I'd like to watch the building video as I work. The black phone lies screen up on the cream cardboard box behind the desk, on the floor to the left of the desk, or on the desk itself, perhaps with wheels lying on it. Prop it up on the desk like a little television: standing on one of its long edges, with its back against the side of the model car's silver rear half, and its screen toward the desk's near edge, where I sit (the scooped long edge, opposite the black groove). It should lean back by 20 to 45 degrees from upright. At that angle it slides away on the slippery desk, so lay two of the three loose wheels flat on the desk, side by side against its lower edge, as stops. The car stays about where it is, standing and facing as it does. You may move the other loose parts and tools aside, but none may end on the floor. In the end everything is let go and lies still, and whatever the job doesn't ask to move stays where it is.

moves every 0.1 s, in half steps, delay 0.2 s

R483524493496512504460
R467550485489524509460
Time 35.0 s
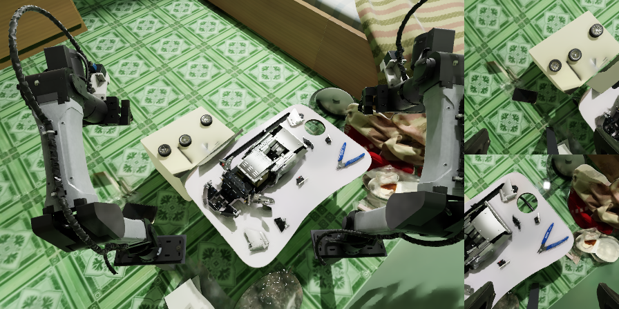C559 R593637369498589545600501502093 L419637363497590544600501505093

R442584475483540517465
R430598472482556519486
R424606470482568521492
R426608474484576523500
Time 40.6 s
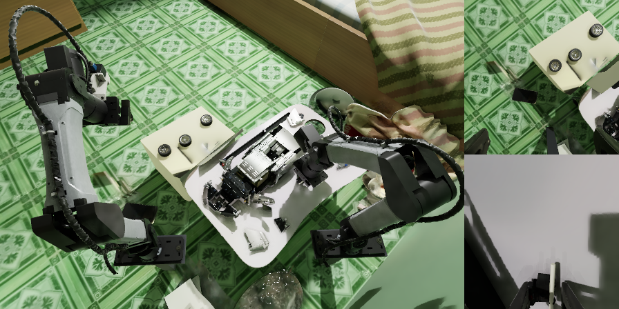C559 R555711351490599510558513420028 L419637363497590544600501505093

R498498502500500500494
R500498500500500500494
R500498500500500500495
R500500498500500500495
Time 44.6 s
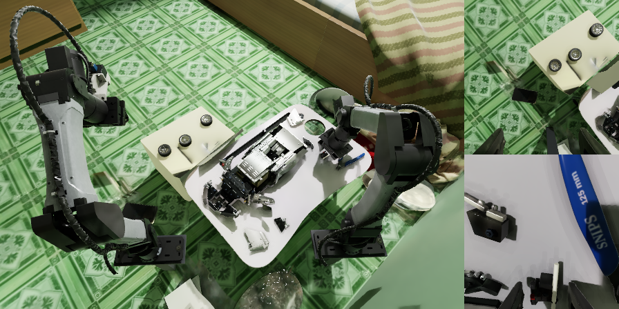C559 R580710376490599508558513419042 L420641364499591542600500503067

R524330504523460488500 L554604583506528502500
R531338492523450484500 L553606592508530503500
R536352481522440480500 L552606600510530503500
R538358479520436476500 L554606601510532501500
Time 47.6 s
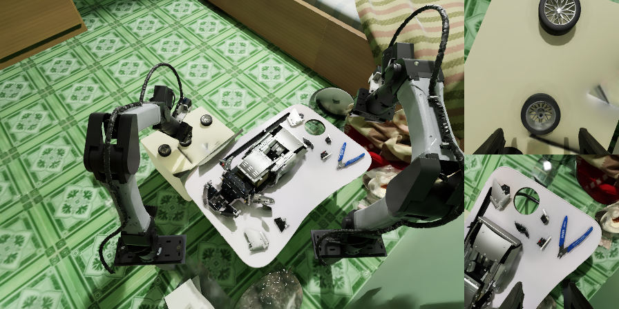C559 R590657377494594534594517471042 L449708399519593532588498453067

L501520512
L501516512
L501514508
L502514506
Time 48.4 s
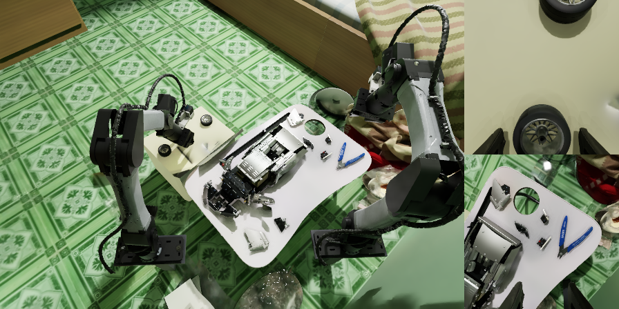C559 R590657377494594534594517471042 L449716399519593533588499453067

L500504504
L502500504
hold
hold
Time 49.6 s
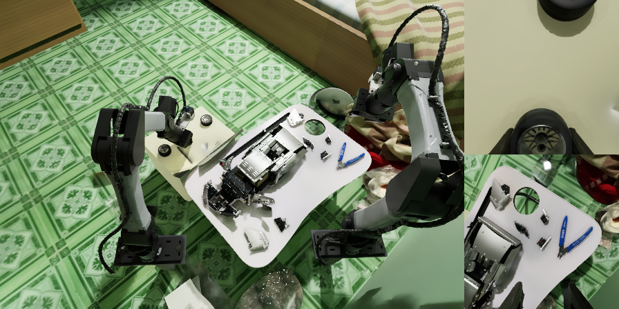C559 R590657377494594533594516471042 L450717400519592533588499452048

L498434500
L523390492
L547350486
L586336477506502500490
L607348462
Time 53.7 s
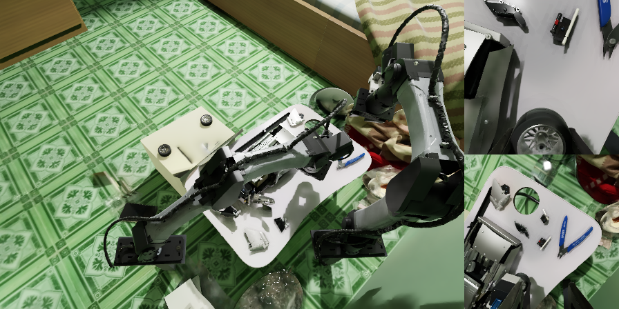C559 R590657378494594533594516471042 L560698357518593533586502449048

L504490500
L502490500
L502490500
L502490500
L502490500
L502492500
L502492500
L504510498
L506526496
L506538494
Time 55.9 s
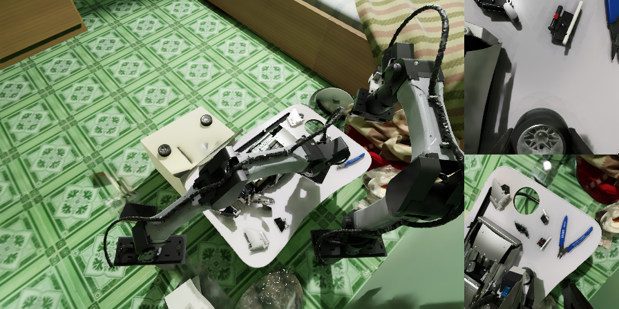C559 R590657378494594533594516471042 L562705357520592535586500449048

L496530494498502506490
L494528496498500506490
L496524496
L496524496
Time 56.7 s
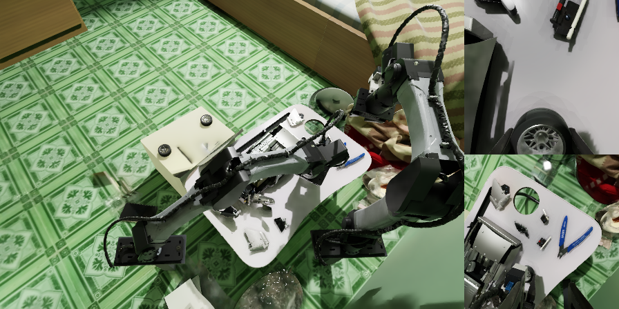C559 R590657378494594533594516471042 L561709357519592534586501449048

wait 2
L502502496
L504506494
L504508496
L502510498
L502506502
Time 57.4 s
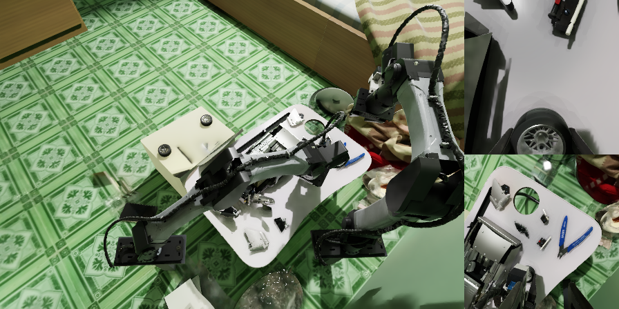C559 R590657378494594533594516471042 L562709356518592534586501449048

L502502504
L502502504
hold
hold
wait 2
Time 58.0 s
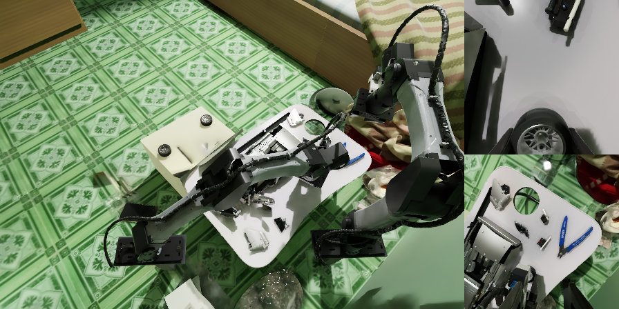C559 R590657378494594533594516471042 L562710356519592534586501449048

hold
hold
hold
L498500500500500500519
L498500500500500500519
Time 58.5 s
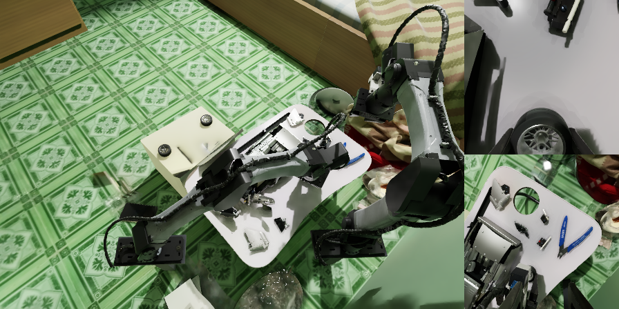C559 R590657378494594533594516471042 L562710356519592534586501449048

L498500500500500500518
hold
L500466500
L500436500
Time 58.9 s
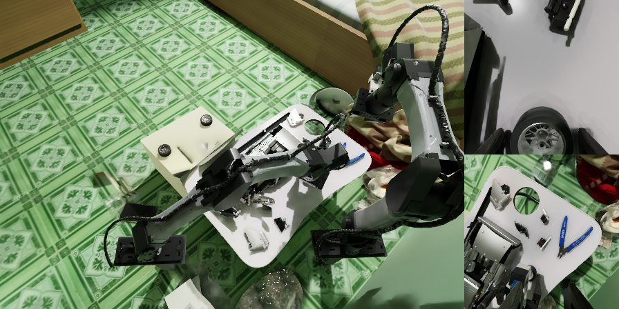C559 R590657378494594533594516471042 L562710356518592533586501449066

L487392509
L474354522
L430376545
L390394569
L365416588
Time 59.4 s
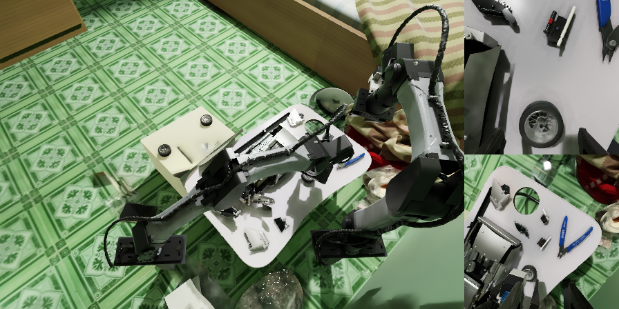C559 R590657378494594533594516471042 L558698360517593534587502450066

L374430596500502494500
L390444594503506490500
L401454586503510488500
L401458582505512488500
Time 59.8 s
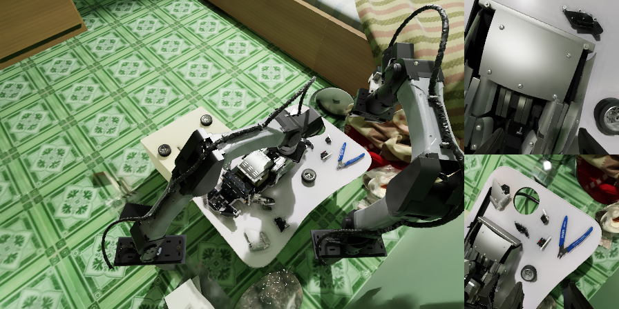C559 R590657378494594533594516471042 L536694374511594533589505455066

L401454586505514486500
L401450590507514487500
L402450591509514487500
L403458589509514487500
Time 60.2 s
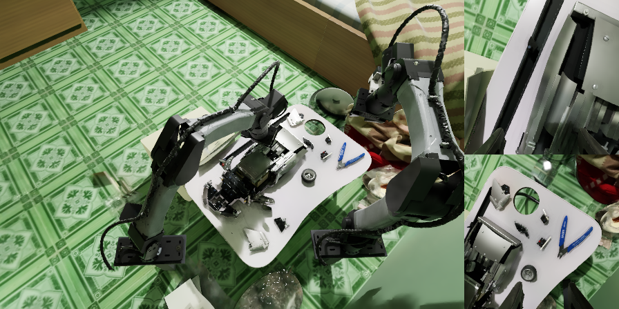C559 R590657378494594533594516471042 L515694389511595531590503456066

L401466586507514489500
L401474586507514489500
L401482586509514491500
L405500587509516491500
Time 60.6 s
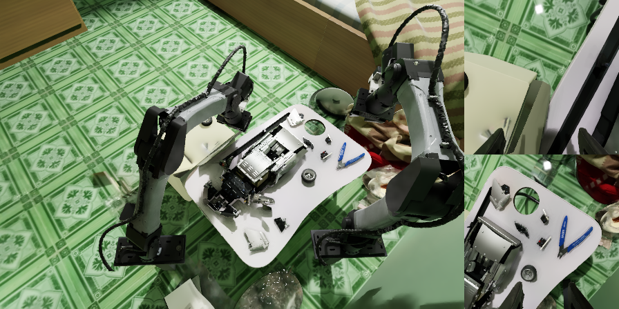C559 R590657378494594533594516471042 L495695404512594531591502458066

L409516587507516493500
L423528580505516492500
L436528573505514492500
L466522553507514493500
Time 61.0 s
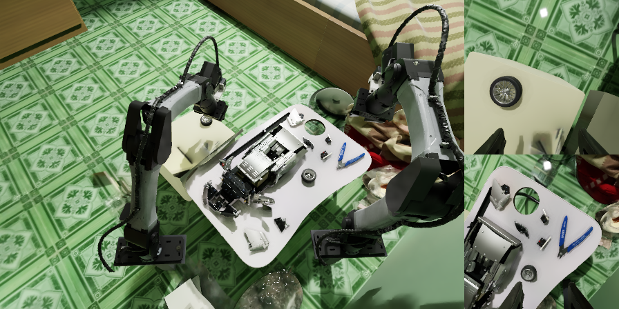C559 R590657378494594533594516471042 L474700418513594531591501458066

L489518539509514493500
L508504527509514493500
L519494518507512493500
L517488513507510493500
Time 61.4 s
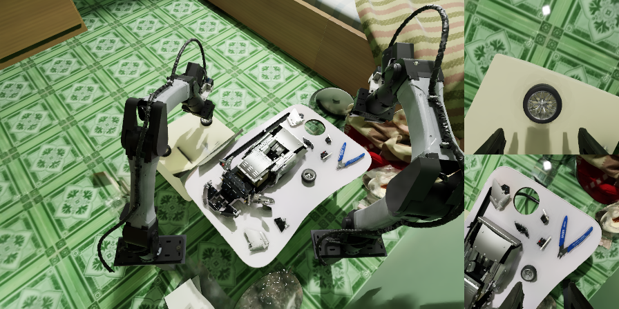C559 R590657378494594533594516471042 L468705422514594532590501457066

L517486511505508492500
L515486511505508492500
L515486509505508492500
L513486509504506494500
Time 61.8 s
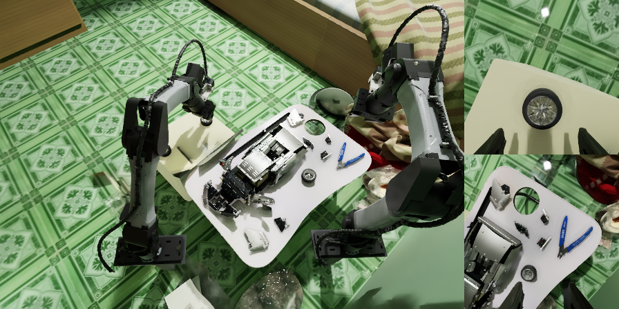C559 R590657378494594533594516471042 L468705423515594532589501455066

L511488509504504496500
L506492506
L502496504
hold
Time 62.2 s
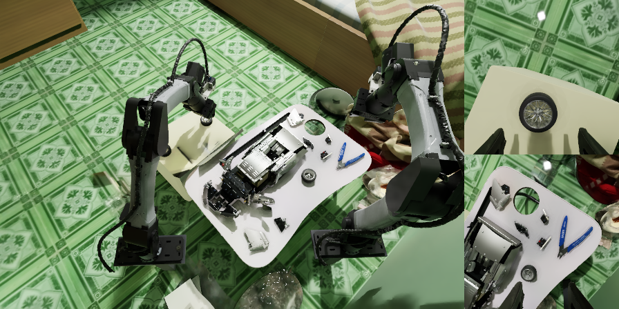C559 R590657378494594533594516471042 L470704424518592533588500453066

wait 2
L496522502
L494540506
L492552505
L494556500
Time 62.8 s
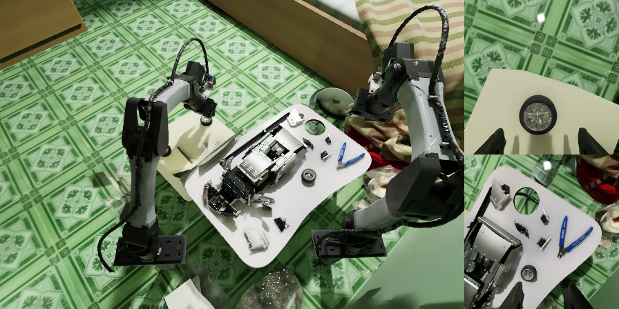C559 R590657378494594533594516471042 L470705425519592534588500453066

L493552493
L493544493
L491536493
L491530493
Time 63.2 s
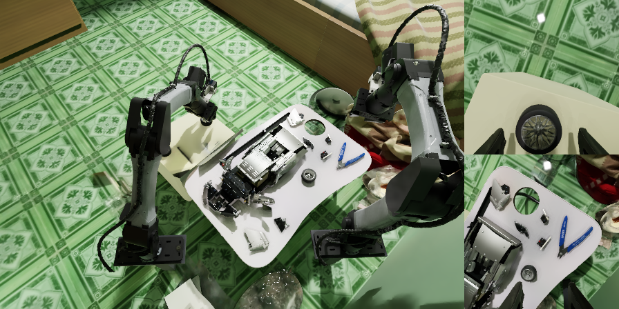C559 R590657378494594533594516471042 L471711425518592534588500452066

L491530491
L491532491
L493536489
L491536487
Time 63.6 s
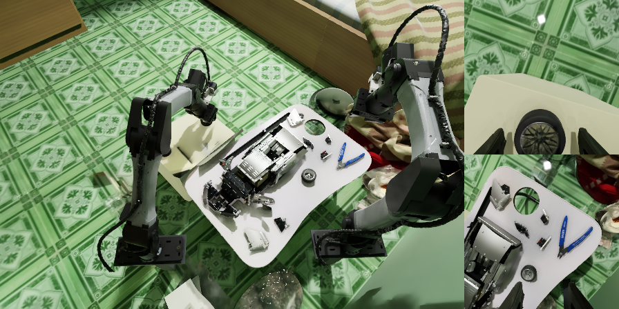C559 R590657378494594533594516471042 L470713426519592535588500452066

L491530487
L491522487
L493518489
L493516489
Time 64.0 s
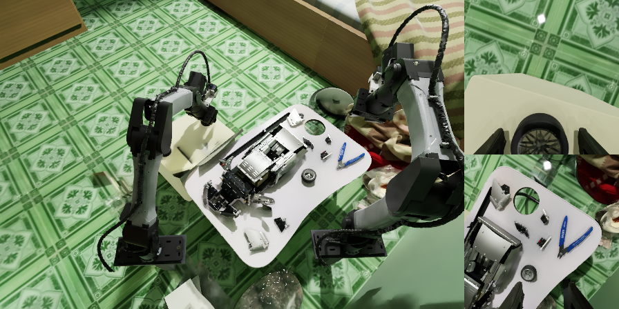C559 R590657378494594533594516471042 L470715426519592535588500452066

L491516487
L491516489
L493510491
L498504498
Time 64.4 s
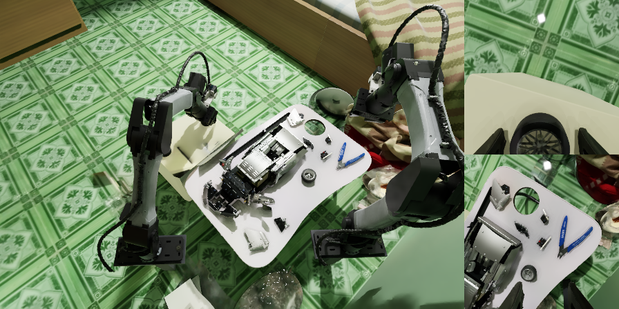C559 R590657378494594533594516471042 L470717425518592534588500453066

hold
hold
hold
L502500500500502500460
L502500498500502500460
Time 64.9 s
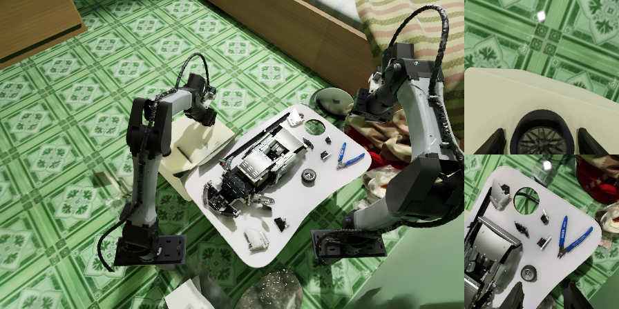C559 R590657378494594533594516471042 L469718425518593533588500453066

L502500498500500498460
L502500500500500500460
L500498500500500500460
L502498500500500500460
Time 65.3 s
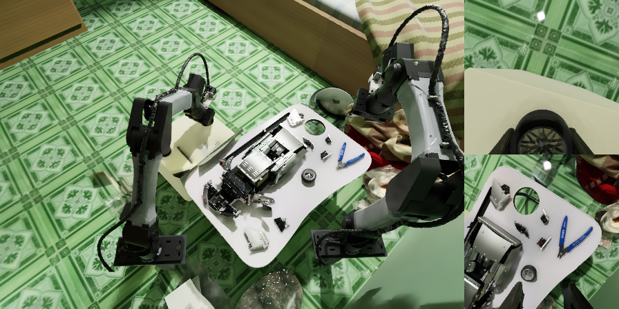C559 R590657378494594533594516471042 L469718425518592533588500452048

L500468500
L500438500
L523398488
L546362480
L583350464
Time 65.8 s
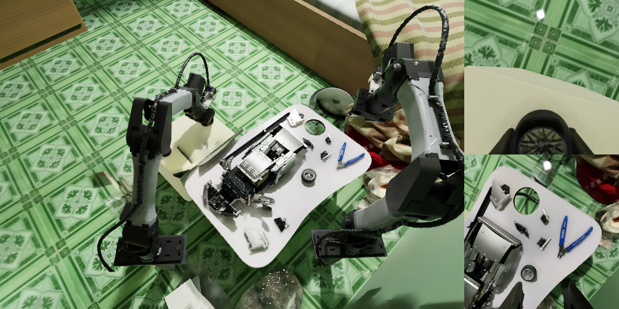C559 R590657378494594533594516471042 L470715423518594530588499452048

L614348451508498497490
L627368436508496499490
L624392428506492498490
L612410423504488500490
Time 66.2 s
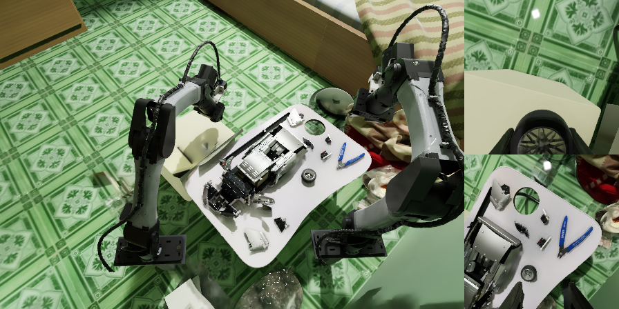C559 R590657378494594533594516471042 L486701416520593530586498448048

L605416420506486500490
L601418418508486499490
L601420414510486497490
L598428409512486497490
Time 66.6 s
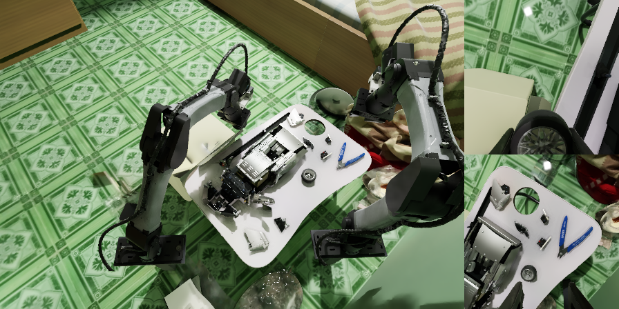C559 R590657378494594533594516471042 L510697399519594527585498447048

L594438405510484497490
L588450401510484497490
L582456398508484499490
L577460394508484497490
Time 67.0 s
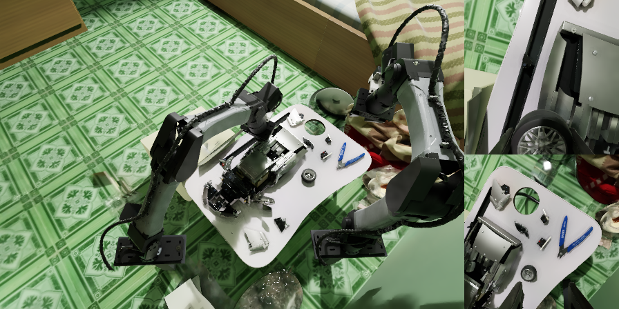C559 R590657378494594533594516471042 L526694384519594528584499446048

L573464391508484497490
L571470391510484497490
L567476389510484497490
L558484404508484497490
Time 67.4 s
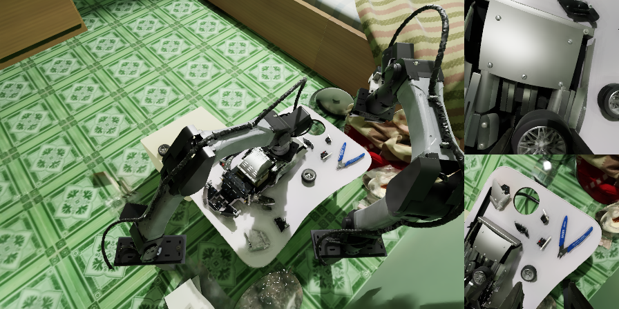C559 R590657378494594533594516471042 L542694361519594529584499446048

L549490420508482499490
L530508454508482501490
L512522479508484503490
L496514502508486503490
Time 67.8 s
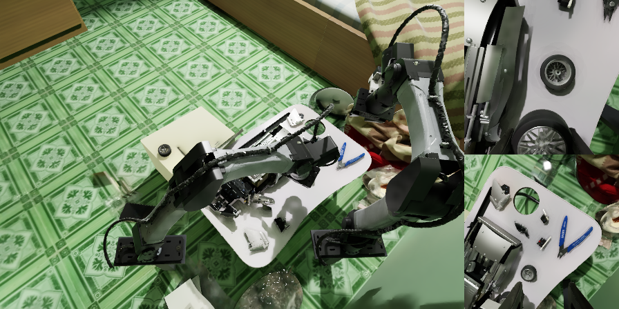C559 R590657378494594533594516471042 L552695345520593530585499447048

L493502513508488501490
L493496513508490501490
L495494514508492501490
L493494511508492501490
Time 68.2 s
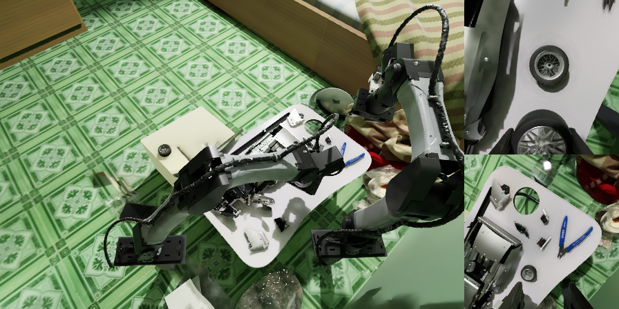C559 R590657378494594533594516471042 L552697344519593530586499449048

L493494511508492501490
L493494509506494502490
L495494508504496500490
L498494504
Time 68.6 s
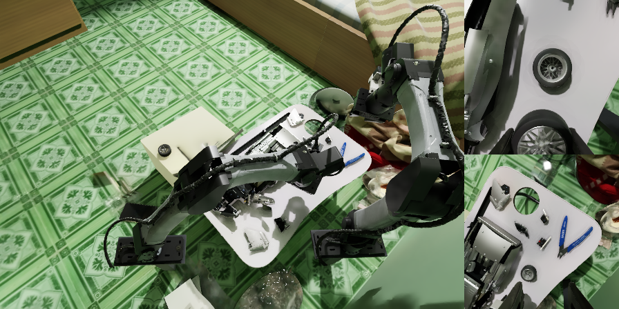C559 R590657378494594533594516471042 L552697345518593533587500451048

L500496502
L500496500
L500496500
L500496498
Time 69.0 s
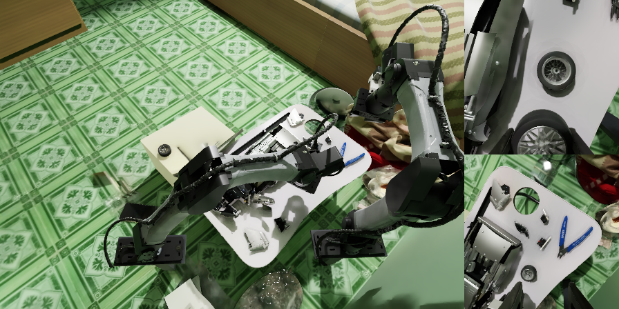C559 R590657378494594533594516471042 L551697346518592534588501452048

L500496498
L500496498
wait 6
L500496500
hold
hold
L502496498
L504520500
L506538504
L508552505
L508556505
L508558505
L508560505
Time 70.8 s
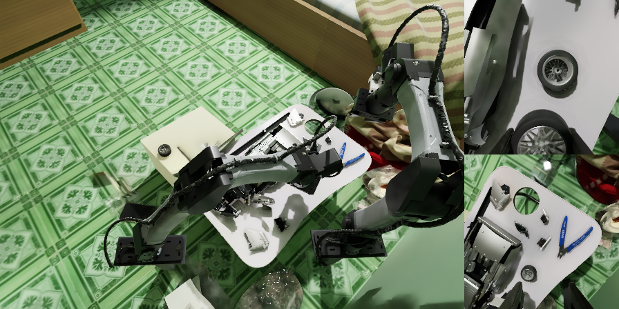C559 R590657378494594533594516471042 L551699346518592535588501452048

L504560502
L504554502
L502552502
L502550502
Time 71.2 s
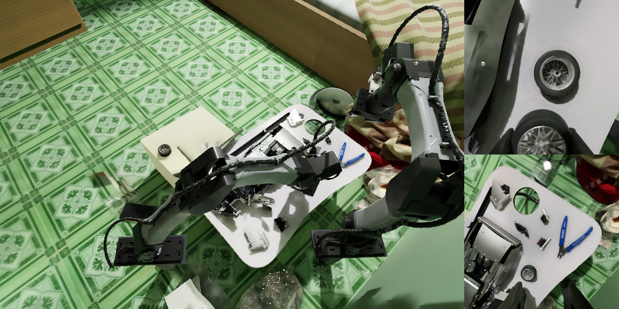C559 R590657378494594533594516471042 L552703346519592535588500452048

L500554502
L498554502
L498548502
L498542502
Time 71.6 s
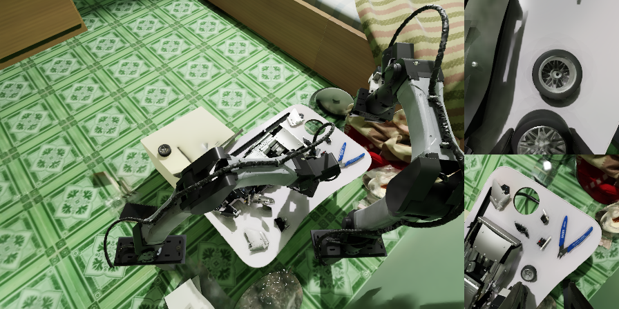C559 R590657378494594533594516471042 L552706346519592535588500452048

L498538502
L498538502
L496534500
L496522500
